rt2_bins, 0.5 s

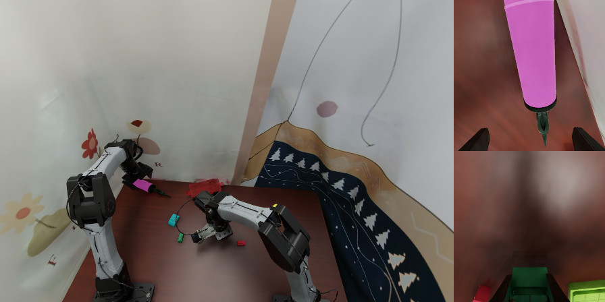R 225 -11 37, 0 -2 -100, 86 52 -1, 30. L 414 374 90, 7 -9 -99, 87 -48 10, 76. Camera -94 -54 865, 69 5 -72, 7 -100 1

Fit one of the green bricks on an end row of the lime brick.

0 139 128 139 128 127 59 207 104 100 132 132 132 64 59
